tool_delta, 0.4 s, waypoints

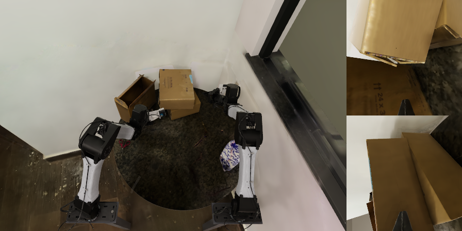R 196 952 738, -70 35 63, 24 94 -25, 0. L -103 969 633, 30 48 83, 29 78 -56, 0. Camera 1114, 2 85 53, 100 -2 0

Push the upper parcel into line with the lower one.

R502499521507499502500 L510480513503514511500
